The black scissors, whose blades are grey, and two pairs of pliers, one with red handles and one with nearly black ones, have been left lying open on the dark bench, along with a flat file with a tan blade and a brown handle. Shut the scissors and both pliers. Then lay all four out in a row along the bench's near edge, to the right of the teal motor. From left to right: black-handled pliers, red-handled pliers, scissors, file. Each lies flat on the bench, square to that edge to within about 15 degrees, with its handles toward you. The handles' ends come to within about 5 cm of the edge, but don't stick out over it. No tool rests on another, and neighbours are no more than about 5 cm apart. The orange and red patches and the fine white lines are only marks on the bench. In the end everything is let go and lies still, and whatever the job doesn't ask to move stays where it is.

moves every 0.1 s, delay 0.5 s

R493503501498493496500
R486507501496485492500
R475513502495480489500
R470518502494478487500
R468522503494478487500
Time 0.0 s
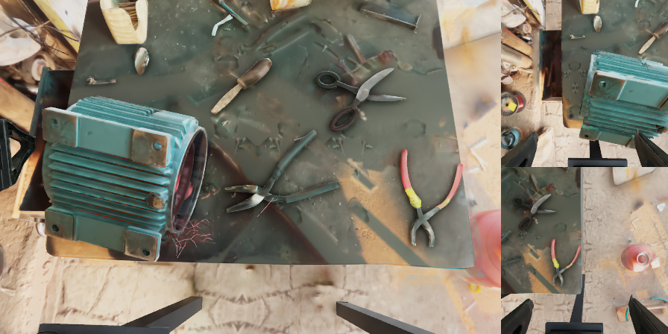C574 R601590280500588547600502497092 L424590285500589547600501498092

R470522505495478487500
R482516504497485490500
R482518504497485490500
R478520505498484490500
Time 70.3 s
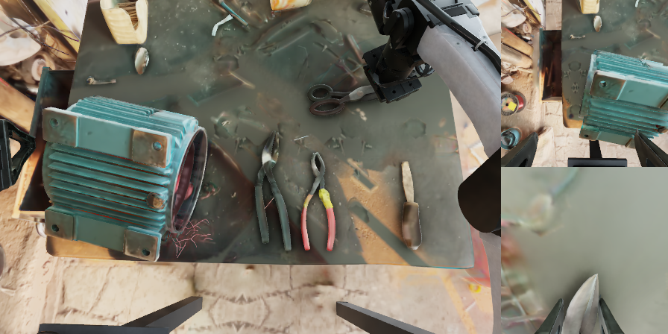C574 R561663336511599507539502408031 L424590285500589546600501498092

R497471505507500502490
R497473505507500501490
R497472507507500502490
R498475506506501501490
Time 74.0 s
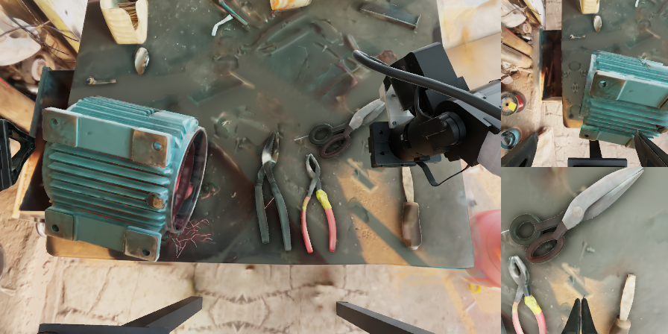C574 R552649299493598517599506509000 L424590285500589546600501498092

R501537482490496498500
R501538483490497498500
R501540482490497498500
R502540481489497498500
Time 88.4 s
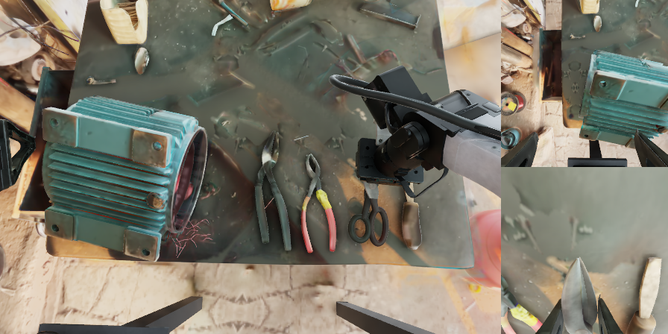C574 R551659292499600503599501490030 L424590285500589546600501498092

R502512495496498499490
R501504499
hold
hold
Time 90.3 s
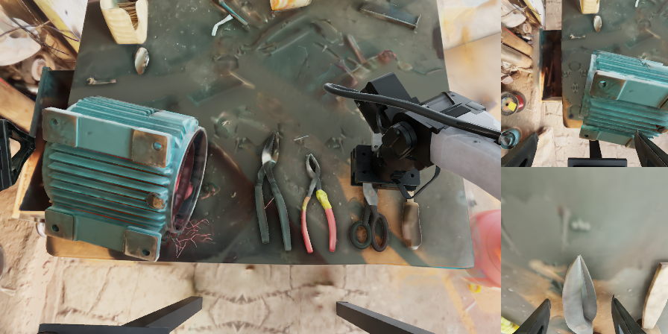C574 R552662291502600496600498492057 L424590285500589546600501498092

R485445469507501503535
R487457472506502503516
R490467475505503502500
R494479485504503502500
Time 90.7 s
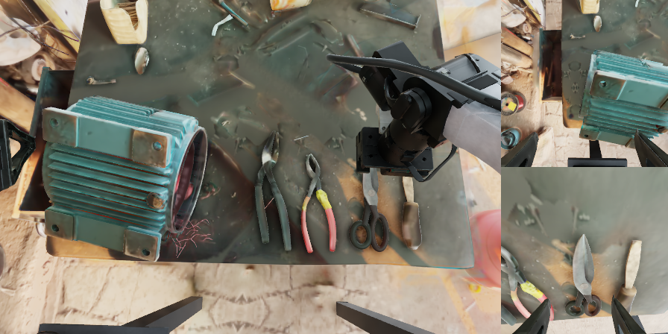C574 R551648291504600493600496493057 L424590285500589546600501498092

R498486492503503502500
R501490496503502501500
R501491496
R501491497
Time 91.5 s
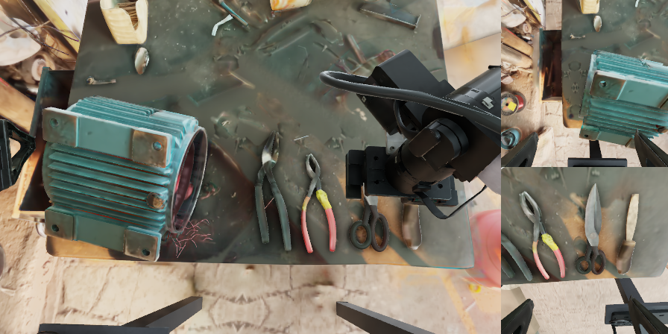C574 R546631278502600497600498493091 L424590285500589546600501498092

R501503498
R501503498
R501502499
hold
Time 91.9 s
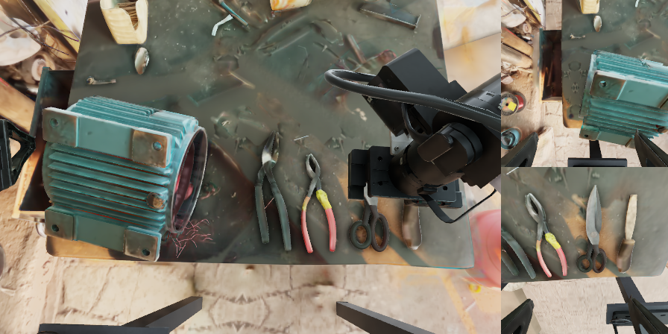C574 R546629278500600500600499492091 L424590285500589546600501498092

hold
hold
hold
hold
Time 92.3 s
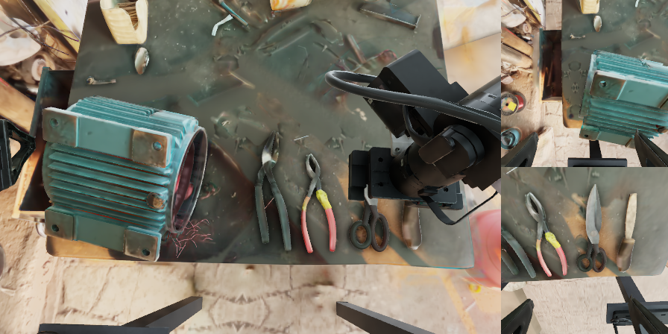C574 R546629278501600499600499492091 L424590285500589546600501498092

hold
hold
hold
hold
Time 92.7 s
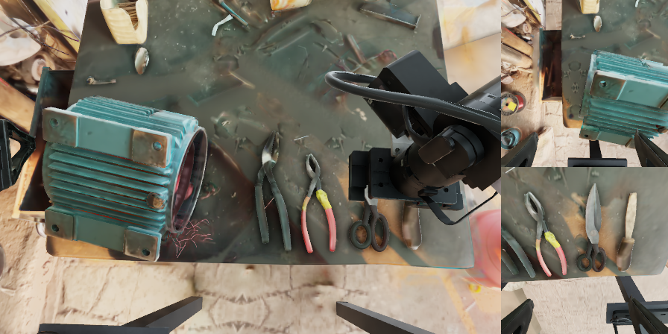C574 R546629277501600499600499492091 L424590285500589546600501498092

hold
hold
hold
hold
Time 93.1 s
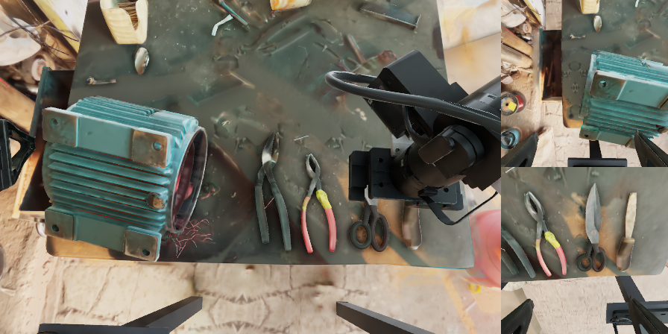C574 R546629277501600499600499492091 L424590285500589546600501498092

done
